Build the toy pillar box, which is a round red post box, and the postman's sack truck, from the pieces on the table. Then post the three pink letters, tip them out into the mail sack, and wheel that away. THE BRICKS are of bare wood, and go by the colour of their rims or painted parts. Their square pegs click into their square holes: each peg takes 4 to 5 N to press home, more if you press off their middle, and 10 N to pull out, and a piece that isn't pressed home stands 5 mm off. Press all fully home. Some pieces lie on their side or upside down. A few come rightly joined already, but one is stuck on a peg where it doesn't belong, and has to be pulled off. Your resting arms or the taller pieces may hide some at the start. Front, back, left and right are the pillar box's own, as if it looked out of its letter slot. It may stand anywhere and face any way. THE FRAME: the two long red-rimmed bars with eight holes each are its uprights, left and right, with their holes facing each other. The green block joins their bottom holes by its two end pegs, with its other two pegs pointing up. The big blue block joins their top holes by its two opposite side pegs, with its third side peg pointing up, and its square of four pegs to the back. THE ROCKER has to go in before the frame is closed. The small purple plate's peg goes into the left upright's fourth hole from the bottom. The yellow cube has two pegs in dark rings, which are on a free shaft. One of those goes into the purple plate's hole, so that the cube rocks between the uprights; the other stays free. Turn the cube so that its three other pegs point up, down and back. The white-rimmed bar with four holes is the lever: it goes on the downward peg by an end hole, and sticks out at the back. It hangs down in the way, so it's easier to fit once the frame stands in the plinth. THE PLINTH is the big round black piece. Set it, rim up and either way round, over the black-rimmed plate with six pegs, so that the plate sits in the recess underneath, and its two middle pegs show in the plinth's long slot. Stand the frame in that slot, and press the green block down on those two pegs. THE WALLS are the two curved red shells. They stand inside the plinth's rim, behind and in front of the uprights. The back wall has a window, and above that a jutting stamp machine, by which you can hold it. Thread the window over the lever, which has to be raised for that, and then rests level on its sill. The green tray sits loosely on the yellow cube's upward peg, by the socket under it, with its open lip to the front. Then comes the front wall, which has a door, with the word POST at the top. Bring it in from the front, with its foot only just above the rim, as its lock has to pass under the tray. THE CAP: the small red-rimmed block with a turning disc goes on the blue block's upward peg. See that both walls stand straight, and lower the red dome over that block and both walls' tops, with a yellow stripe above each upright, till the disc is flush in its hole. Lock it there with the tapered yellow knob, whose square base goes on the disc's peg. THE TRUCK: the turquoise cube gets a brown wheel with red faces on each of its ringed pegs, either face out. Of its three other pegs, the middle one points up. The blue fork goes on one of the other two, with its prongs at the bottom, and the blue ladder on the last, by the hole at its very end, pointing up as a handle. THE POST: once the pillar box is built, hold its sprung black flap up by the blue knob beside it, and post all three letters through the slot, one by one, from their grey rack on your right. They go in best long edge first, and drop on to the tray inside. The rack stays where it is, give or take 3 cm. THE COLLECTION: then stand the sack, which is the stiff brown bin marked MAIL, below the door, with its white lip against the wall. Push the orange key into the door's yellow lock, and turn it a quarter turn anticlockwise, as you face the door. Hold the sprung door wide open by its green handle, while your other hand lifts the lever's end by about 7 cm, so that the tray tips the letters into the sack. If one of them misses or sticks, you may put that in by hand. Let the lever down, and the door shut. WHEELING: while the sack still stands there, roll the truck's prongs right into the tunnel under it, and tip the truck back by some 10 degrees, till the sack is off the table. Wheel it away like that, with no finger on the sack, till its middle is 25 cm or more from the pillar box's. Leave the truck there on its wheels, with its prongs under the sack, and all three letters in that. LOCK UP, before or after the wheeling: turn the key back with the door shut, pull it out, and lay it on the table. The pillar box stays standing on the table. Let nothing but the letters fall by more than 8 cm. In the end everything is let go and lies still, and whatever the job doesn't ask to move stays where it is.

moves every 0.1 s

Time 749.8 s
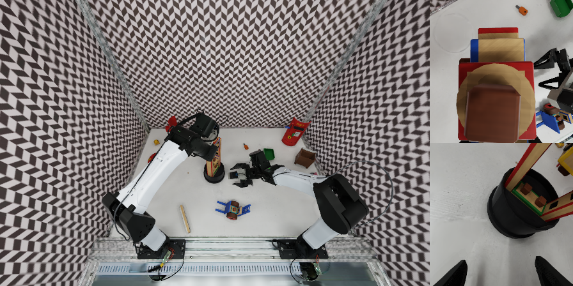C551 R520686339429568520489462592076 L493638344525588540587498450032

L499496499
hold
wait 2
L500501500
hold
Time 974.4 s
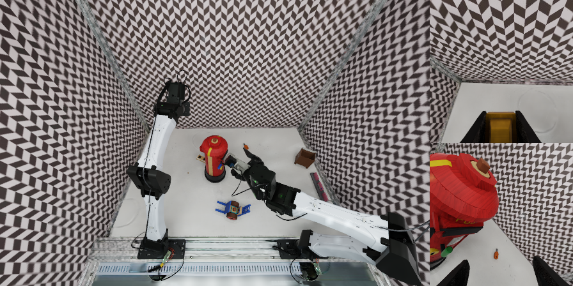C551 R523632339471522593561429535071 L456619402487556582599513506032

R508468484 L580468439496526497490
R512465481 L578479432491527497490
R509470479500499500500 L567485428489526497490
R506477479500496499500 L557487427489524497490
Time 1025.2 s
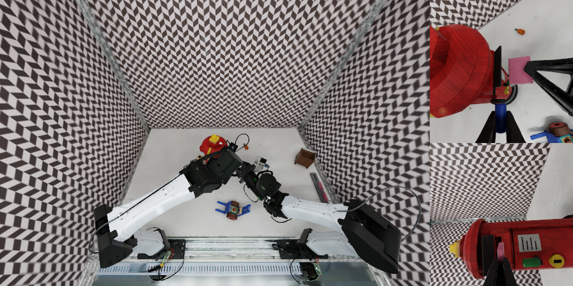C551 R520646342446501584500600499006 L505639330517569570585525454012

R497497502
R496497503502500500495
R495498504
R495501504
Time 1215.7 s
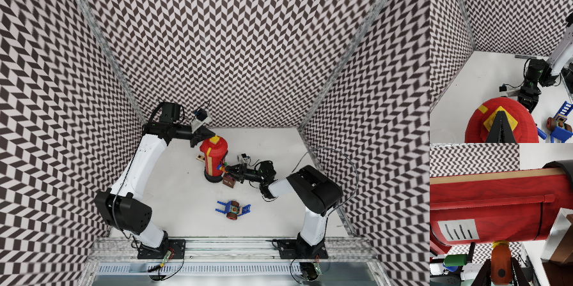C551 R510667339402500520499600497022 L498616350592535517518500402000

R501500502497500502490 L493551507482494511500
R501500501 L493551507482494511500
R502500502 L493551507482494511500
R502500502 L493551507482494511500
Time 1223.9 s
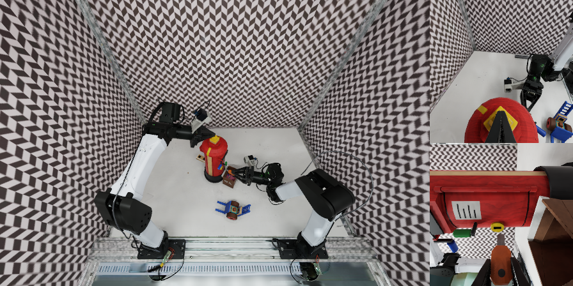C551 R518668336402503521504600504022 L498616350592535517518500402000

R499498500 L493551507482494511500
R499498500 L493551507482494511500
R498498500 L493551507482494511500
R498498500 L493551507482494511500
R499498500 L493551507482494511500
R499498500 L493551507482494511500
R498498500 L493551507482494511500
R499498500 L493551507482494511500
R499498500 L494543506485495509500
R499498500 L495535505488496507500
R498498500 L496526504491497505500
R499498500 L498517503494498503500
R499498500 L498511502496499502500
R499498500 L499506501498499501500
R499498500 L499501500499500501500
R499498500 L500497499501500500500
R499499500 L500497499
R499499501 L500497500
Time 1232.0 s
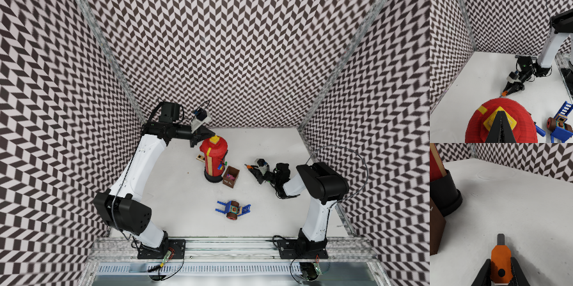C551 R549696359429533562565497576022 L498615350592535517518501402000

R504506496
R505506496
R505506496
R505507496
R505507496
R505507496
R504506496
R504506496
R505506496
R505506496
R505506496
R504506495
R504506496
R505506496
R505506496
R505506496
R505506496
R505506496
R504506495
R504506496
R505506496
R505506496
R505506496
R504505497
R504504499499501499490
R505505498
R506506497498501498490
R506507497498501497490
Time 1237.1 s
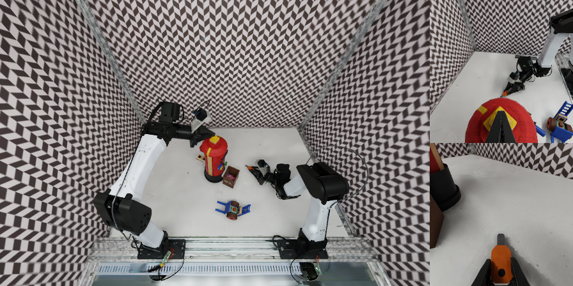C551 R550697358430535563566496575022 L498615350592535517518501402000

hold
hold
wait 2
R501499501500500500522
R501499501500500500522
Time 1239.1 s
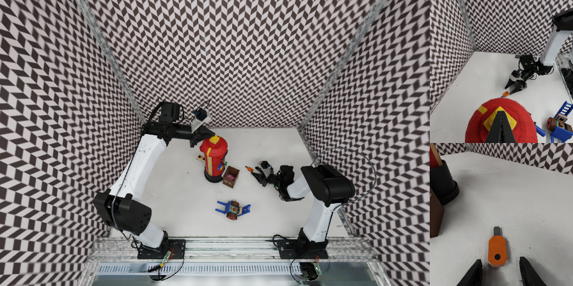C551 R555697355432537564568497574043 L498615350592535517518501402000

R513487484501497500500
R516486485501497499500
R520484483500496498500
R523485480499495498500
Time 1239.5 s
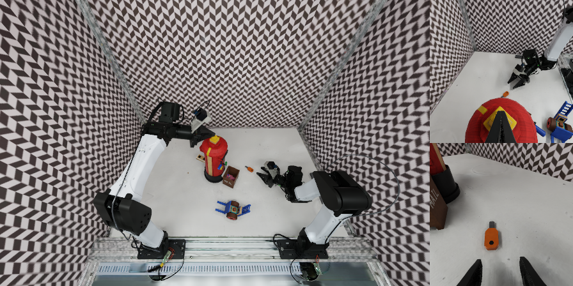C551 R561693352433537565568495573043 L498615350592535517518501402000

R526485473497495498500
R527485467496494499500
R526481455495494501506
R525477446495493503506
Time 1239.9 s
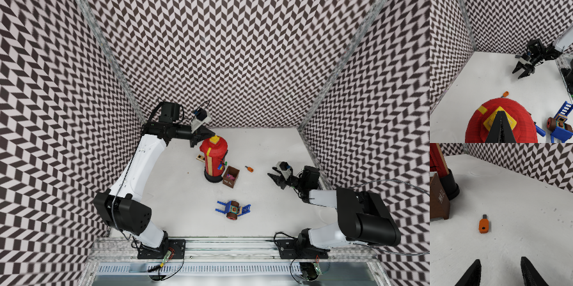C551 R576683345436538567569490571047 L498615350592535517518501402000

R501478438492490504508
R477482434489486504506
R444495437483480501507
R429507443478478498500
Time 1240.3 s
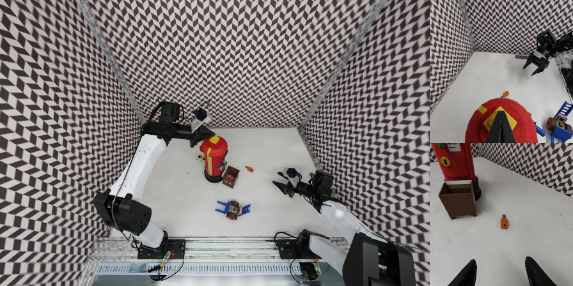C551 R573673332432539562563489577055 L498615350592535517518501402000

R429514446476479494500
R442513451478485489500
R459506458484491488500
R469502462488494488500
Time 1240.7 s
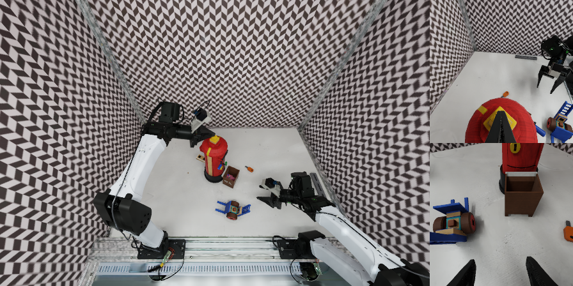C551 R549676314423554532538500592057 L498615350592535517518501402000

R479502467491497489500
R484501470493498489500
R488500474495498491500
R491498478496499492500
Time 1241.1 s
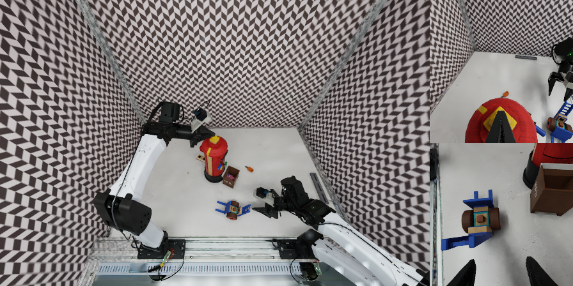C551 R542676301427565521529501596057 L498615350592535517518501402000

R494498481497500494500
R494496483498500495500
R495495486499500496500
R495494488500500497500
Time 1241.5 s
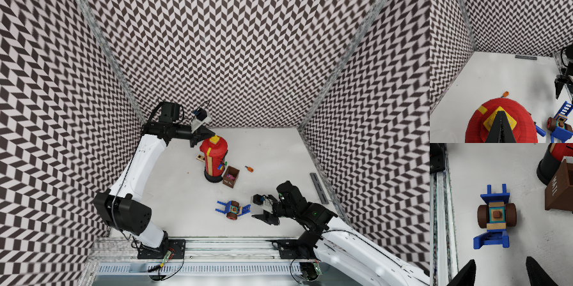C551 R540677294431570517525501597057 L498615350592535517518501402000

R495497494
R494499498500501499500
R493501502
R491502504
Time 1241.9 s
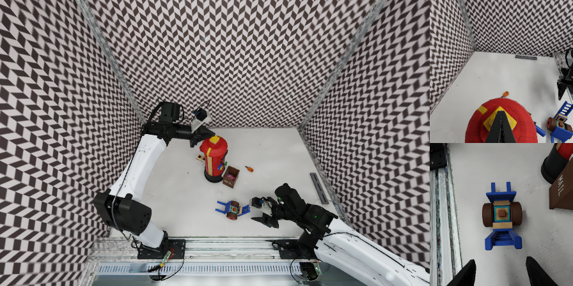C551 R539677292432571517524500597057 L498615350592535517518501402000

R490501505
R490501505
R491500504
R492501503
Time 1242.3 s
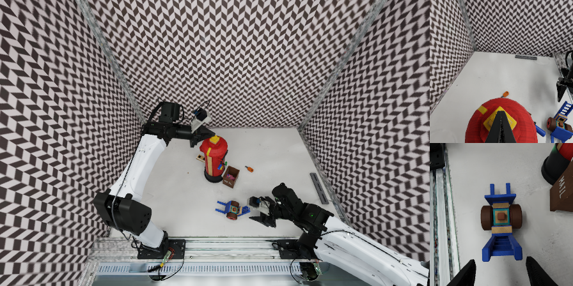C551 R537678293433572517525500597057 L498615350592535517518501402000

R494501503
R495501502
R496501501
R497500501
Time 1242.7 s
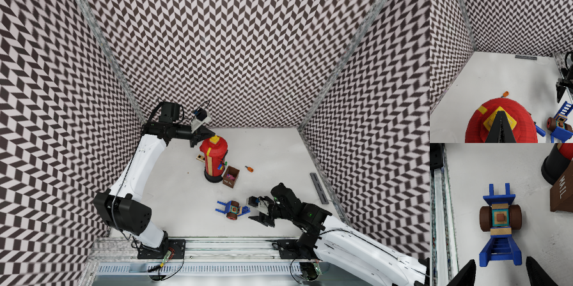C551 R537679293433572518525500597057 L498615350592535517518501402000

R497500501
R497500500
R497500500
R497500500
R497500500
R497500500
R497500500
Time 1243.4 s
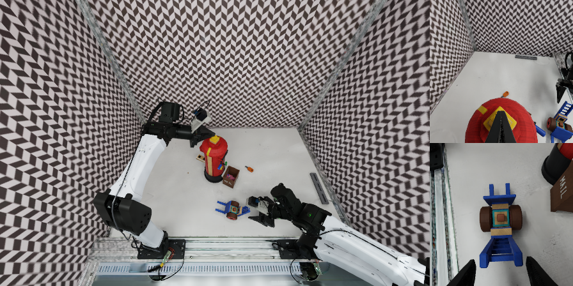C551 R536679293432572518525500597057 L498615350592535517518501402000

R498499501
R498499501
hold
hold
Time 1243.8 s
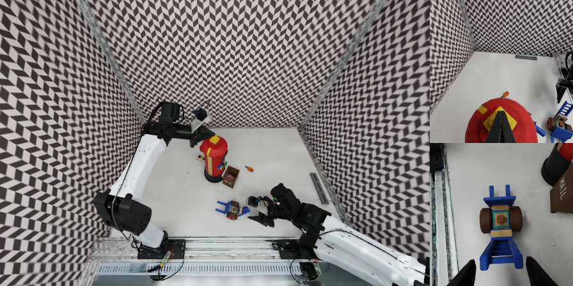C551 R536679293432571518525500597057 L498615350592535517518501402000

R498502501
R497503501
R495505502
R493506503
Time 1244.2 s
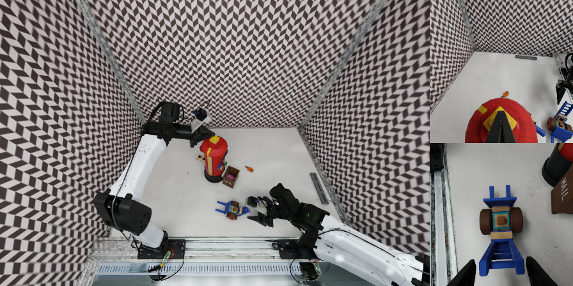C551 R535680294432571518525500597057 L498615350592535517518501402000

R491507504
R491507505
R492505505
R492503505
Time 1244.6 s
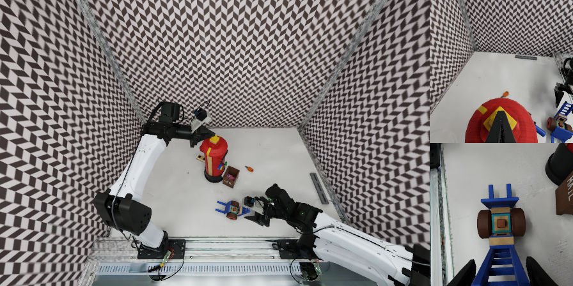C551 R533682294432572517525501597057 L498615350592535517518501402000

R492503504
R493504503
R495504503
R496503503
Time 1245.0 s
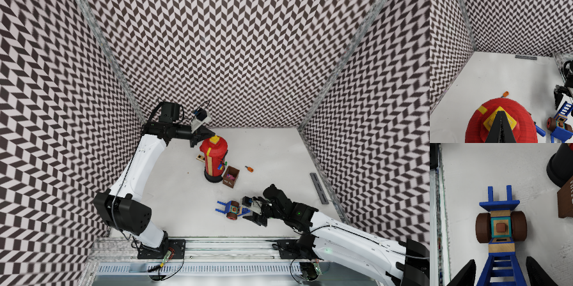C551 R531684295432571517525500597057 L498615350592535517518501402000

R496502503
R497501502
R498501501
hold
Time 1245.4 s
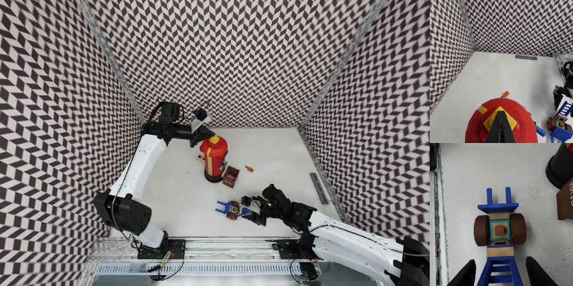C551 R530684295432571518525500597057 L498615350592535517518501402000

hold
hold
hold
R500502501
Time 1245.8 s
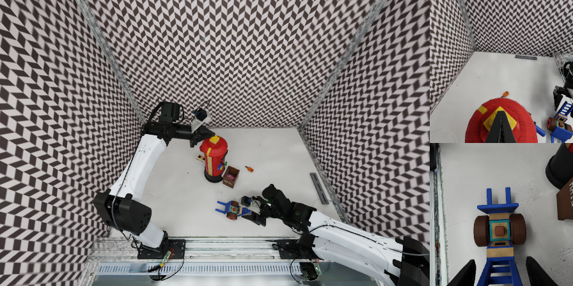C551 R530684295432571518525500597057 L498615350592535517518501402000

R501502501
R501502501500500501500
R501502501
hold
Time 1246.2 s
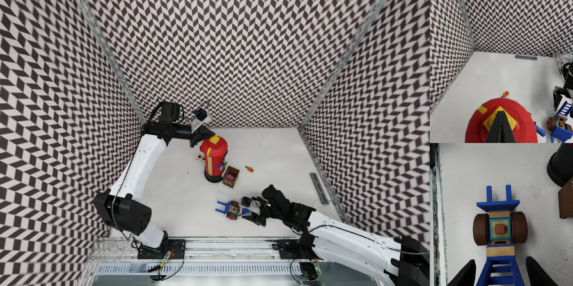C551 R530685295432571518525500597057 L498615350592535517518501402000

hold
R499498501
hold
hold
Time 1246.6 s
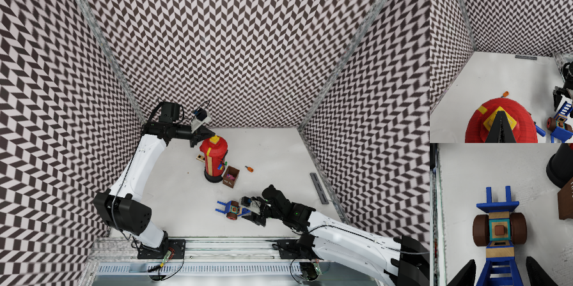C551 R530685295432571518525500597057 L498615350592535517518501402000

hold
R500499500500499501460
R500499500500499501460
R500500500500499500461
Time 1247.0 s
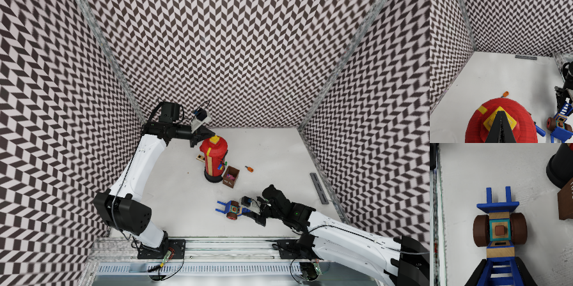C551 R530685295431570518525500597031 L498615350592535517518501402000

R500500500500499500470
R500500500500499500470
R500500500500499500470
hold
hold
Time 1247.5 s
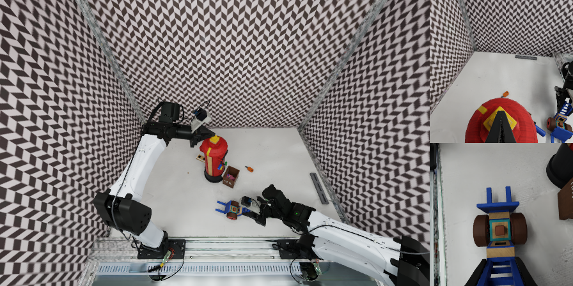C551 R530685295431570518525501597031 L498615350592535517518501402000

hold
hold
R500496500 L499496501
R500493500 L499493501499500500500
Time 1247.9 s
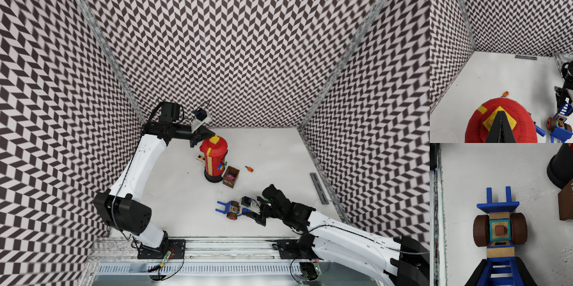C551 R530685295431570517525500597031 L498615350592535517518501402000

R500488500 L499488502498500501500
R500484500 L499485503
R499478499 L494489505495500501500
R497472500 L489496504491500502500
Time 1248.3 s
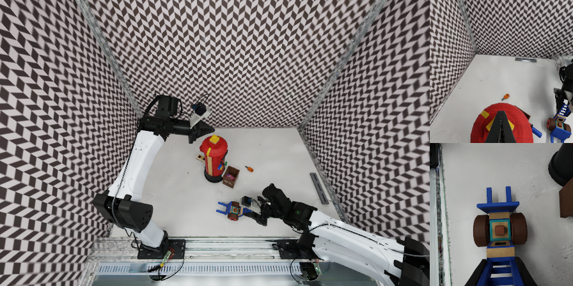C551 R531683295433572516524502597031 L497607350592535518518502402000

R498468495 L482497502487500502500
R499468490 L479496498485500502500
R504470481 L485497484483501504500
R507471477 L491501472482502506500
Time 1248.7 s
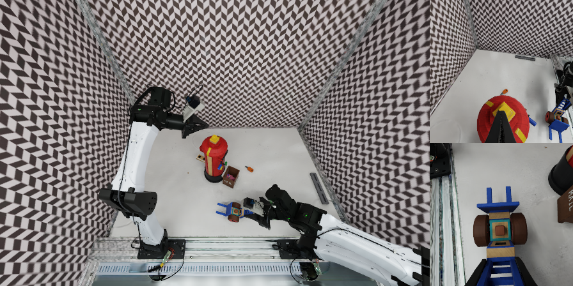C551 R531676290431571515522500598031 L492603350591539516520495402000

R515470473500503500490 L504512460484502510500
R520469471499504500490 L513522457486500514500
R526477498500509493490 L519532450491497519500
R530487527500514486490 L519530445497495522500
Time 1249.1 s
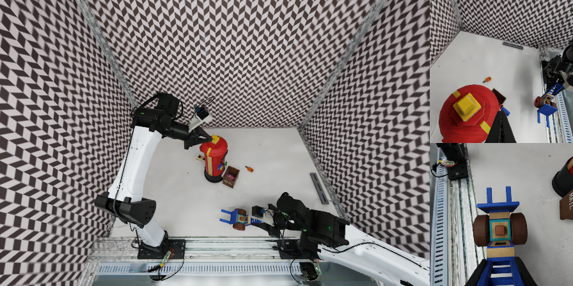C551 R536667284431571517523499597031 L496610334584553507518484403000

R532497553499516481490 L510532443504489523500
R532504560499513480490 L503535449509485522500
R530504551498507485490 L493544457512479519500
R525500542498502490490 L487546466516475515500
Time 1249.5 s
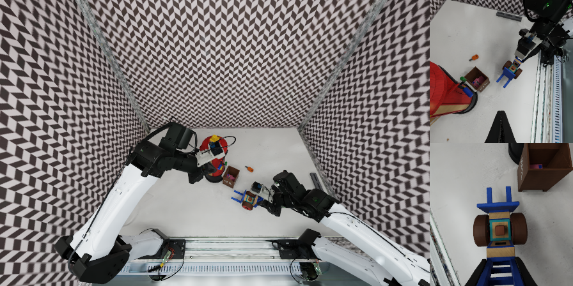C551 R548672304454585524543498590031 L498624309569571514526494404000

R521496532499500494490 L491551488517473509500
R517495527499499496490 L498552507518473504500
R515495522499498498490 L516551534514477500500
R514496519498499499490 L531549548511483497500
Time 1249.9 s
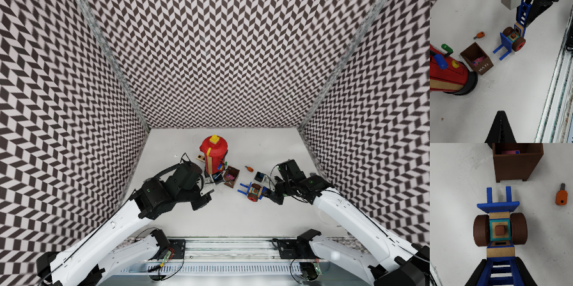C551 R554673313460589523546498589031 L496643302558575530539507408000

R512496516498499500490 L538543550509488494500
R510496513499499500490 L539542544508492493500
R506498509 L532537534508494492500
R503499507499498501490 L529532528508496492500
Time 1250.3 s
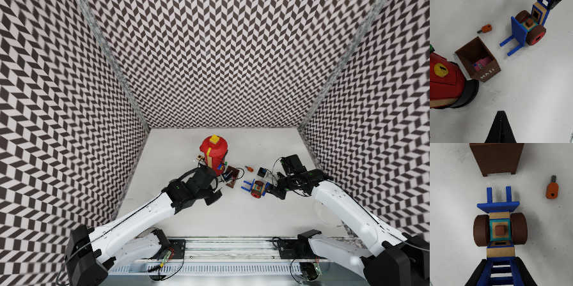C551 R559675318462590521548499588031 L504663312554576537546510412000

R497501505 L524528521507497493500
R494502504 L521525517506498493500
R492500504502498502490 L517522514506498494500
R493501503502499502490 L514520511505498495500
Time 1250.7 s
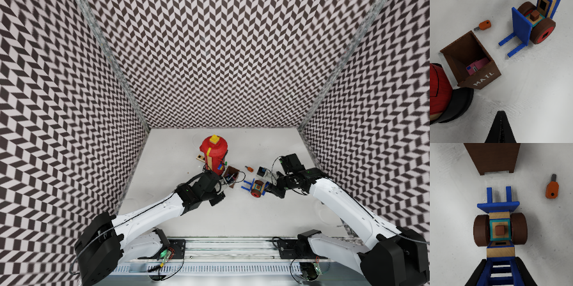C551 R559677320462590521548500588031 L509676316555574539547511412000

R493504500 L511517509504498495500
R494506498 L510515508504498496500
R494505498 L508514506503498496500
R495504499 L507513505503498497500
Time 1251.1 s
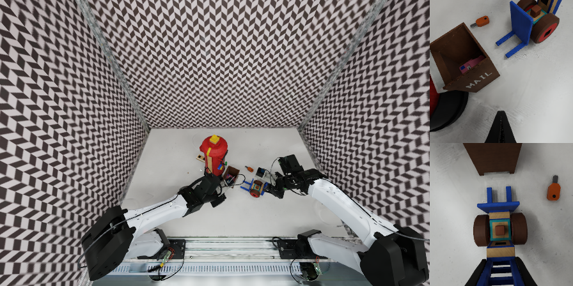C551 R558678321462590521547499588031 L510682316557572540547511413000

R495502499 L506511504503498497500
R496501498 L505510504502498497500
R496500498 L504509504502498498500
R496499497 L504509504502498498500
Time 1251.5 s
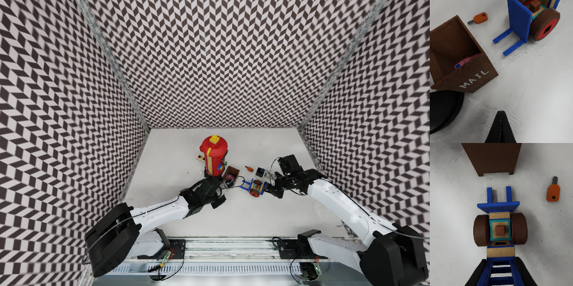C551 R558679321462590521547499588031 L510685316557571541548511413000

R496499497 L503508504
R496500496 L503508503
R497500497 L503506503
R497500497 L503506503
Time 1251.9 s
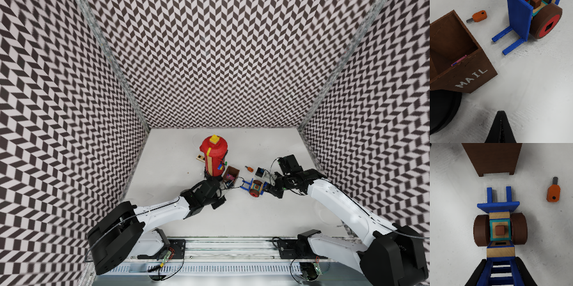C551 R558679321462590521546499589031 L511687316558571541548512413000

R497499497 L502505503
R497499497 L502504502
R497499497 L502503502
R497500497 L502503502
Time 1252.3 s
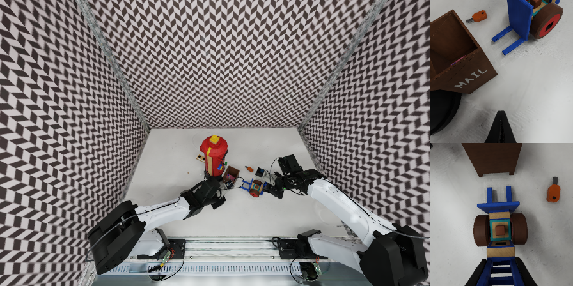C551 R558679321462590521546499589031 L511687316558570541548512413000

R497500497 L502503502
R497499497 L502503502
R497499497 L502503502
R497499497 L502503502
R497500497 L502503502
R497499497 L501503502
R498499497 L501503502
R499500498 L500502502
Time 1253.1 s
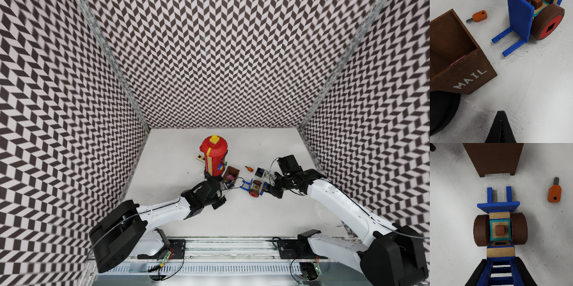C551 R558679321462590521547499589031 L511688317558570542548512413000

R499500498 L501501501
R499500498
R499500498
R499500498
R499500498
R499500498
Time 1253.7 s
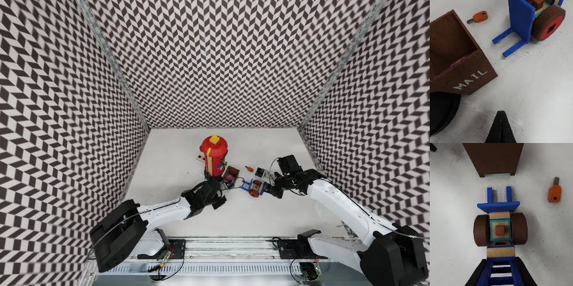C551 R558679321461590521547499588031 L511688317558570542549512413000

R499500498
R499500498
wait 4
R499501501
R497502502
R495503504
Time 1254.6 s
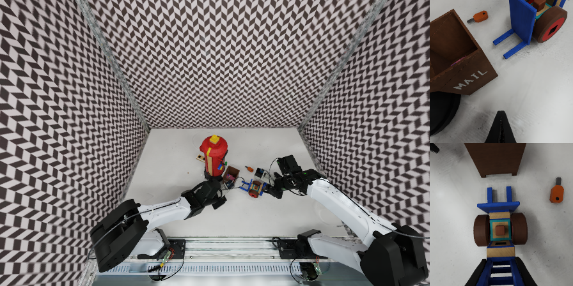C551 R557679320461590520546500589031 L511688317558570542549512414000

R493504505
R495503507
R495502508500501500490
R495502509
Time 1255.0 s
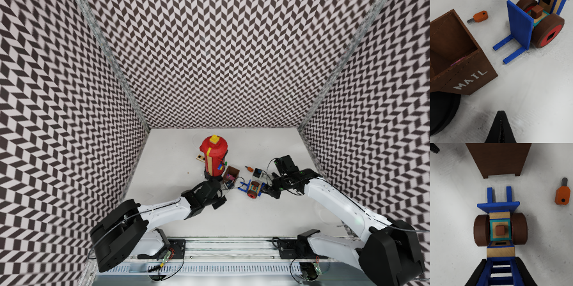C551 R555681320461590518546503589031 L511688317558570542549512414000

R495502509
R495499510
R496498509
R496499509
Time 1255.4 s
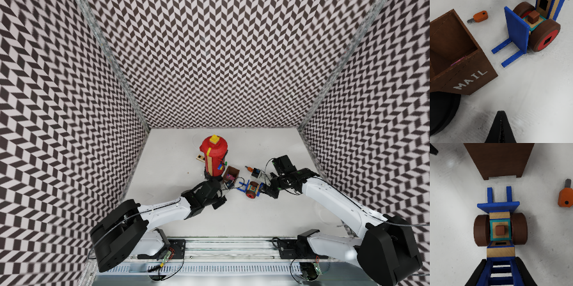C551 R554682321460590517546503589031 L511688317558570542549512414000

R498498508
R499498508
R500498507
R500498507
R500498507
R500498507
R500498507
